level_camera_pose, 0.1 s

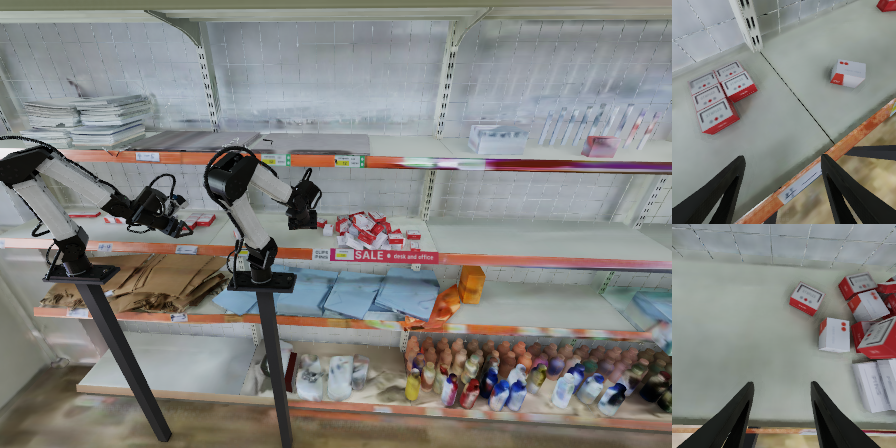R -120 594 1042, 4 76 64, 100 -4 -2, 58. L -591 597 1027, 42 66 62, 81 3 -58, 76. Camera 666, 0 49 87, 100 0 0
R470649510504576564600496498058 L352649507542566562581503442076

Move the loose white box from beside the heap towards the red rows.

R480648512511571570599492493058 L367647507557560556570500429076
